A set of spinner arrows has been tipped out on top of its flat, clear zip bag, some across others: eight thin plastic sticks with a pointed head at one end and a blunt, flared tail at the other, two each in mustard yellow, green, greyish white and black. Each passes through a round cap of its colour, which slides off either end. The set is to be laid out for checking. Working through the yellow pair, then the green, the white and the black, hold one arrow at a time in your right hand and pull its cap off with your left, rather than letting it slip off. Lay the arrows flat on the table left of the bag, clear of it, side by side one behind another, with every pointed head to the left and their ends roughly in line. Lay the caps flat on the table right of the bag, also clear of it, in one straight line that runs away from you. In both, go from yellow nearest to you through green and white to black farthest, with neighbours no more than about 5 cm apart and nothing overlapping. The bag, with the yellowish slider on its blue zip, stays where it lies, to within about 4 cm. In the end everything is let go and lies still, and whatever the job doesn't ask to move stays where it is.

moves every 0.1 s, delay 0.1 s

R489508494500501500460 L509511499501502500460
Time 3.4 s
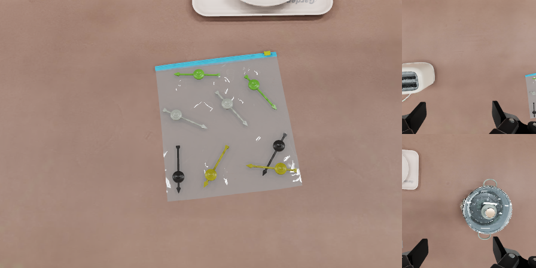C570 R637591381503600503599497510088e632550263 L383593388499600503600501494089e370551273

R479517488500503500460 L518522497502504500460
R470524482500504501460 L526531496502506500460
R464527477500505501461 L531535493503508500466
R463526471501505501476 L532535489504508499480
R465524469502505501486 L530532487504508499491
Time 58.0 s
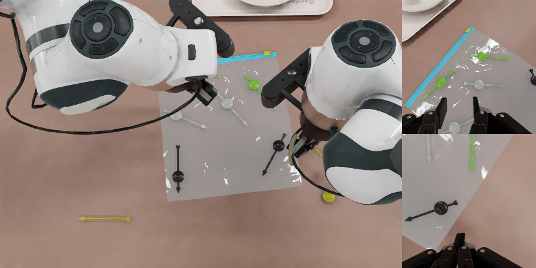C570 R548708319503600501578497562002e604556264 L497694340530591529569500427040e403562278

R539490498499528503498 L531505469504502497500
R539490498499527503498 L533504469504502497500
R538490499499527503498 L534504471504501496500
R538492499499527504498 L536504473504501496500
R537494499499528504498 L538504474504501496500
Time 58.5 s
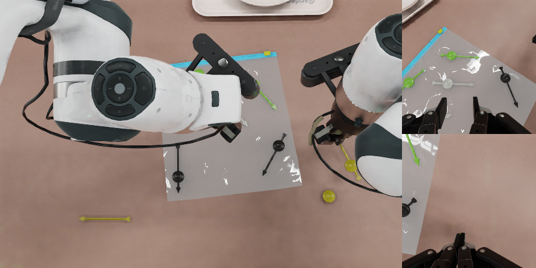C570 R561707321503600501594497533002e609554263 L508696326535588531567499426040e411564270

R537497498499528504498 L538505474505502496500
R536500498499528503498 L539505474505502496500
R534501497499527503498 L539505474505502497500
R532501498499526503498 L539504474505501497500
R522498496500542503498 L540504475505501496500
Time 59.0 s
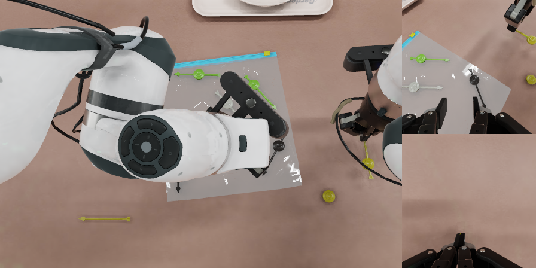C570 R574710323503600500600497500002e612553264 L520697313540585533565499424040e420567260

R513496495500558503498 L540504475505502496500
R506494493500571503498 L540504476506502496500
R502494492501577503498 L539505476506502496500
R501493491500557503498 L541507484506501496500
R501493491500535503498 L543510492505501495500
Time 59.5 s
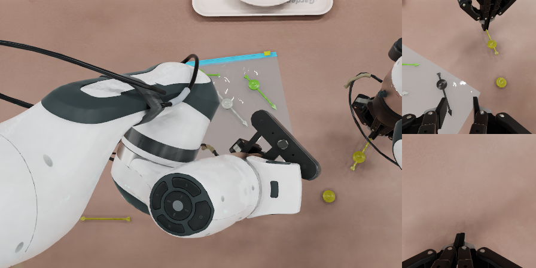C570 R577711324503600500572498431002e613553264 L533699301545582536563500422040e427574250

R501493491500517503498 L546514504505501495500
R502493492500508503498 L548517513505501495500
R502493492500504503498 L549518519505501495500
R502493491499502503498 L551519521504501495500
R501493491499502503498 L550516525503500496500
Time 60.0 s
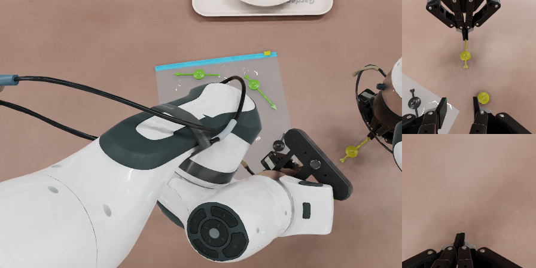C570 R577711324503600500562499421002e613553264 L547704301550578539561501420040e435584247

R501493492499501503498 L546513527501500496500
R500494494 L536509524
R500496496 L530506525
R500498498 L525503523
L523502520
